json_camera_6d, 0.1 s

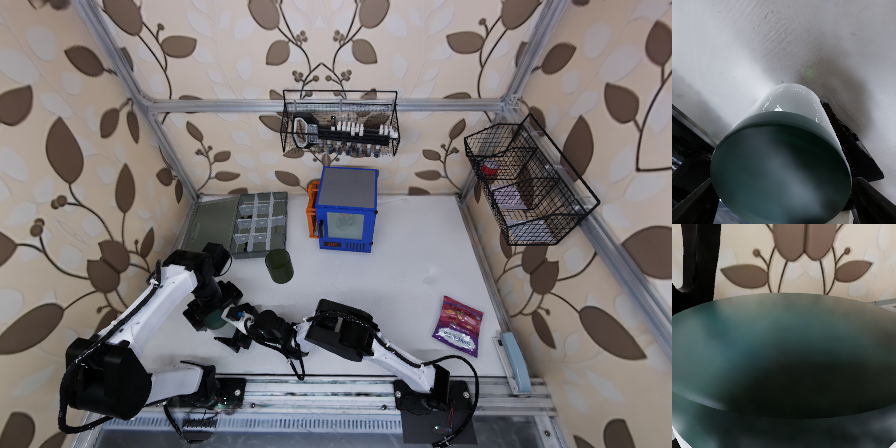R -332 301 863, -97 -8 24, 22 -74 63, 84. L -327 255 807, -4 70 72, 65 -53 55, 93. Camera 895, -2 -63 -78
{"right": {"position": [-0.332, 0.301, 0.863], "rotation": [-0.126, -0.662, -0.739, 0.220, -0.745, 0.630], "gripper": 0.084}, "left": {"position": [-0.327, 0.255, 0.807], "rotation": [-0.760, -0.486, 0.431, 0.648, -0.529, 0.548], "gripper": 0.093}}

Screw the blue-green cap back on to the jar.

{"right": {"position": [-0.327, 0.288, 0.877], "rotation": [-0.138, -0.653, -0.744, 0.329, -0.739, 0.588], "gripper": 0.043}, "left": {"position": [-0.325, 0.232, 0.821], "rotation": [-0.887, -0.347, 0.304, 0.462, -0.671, 0.580], "gripper": 0.094}}
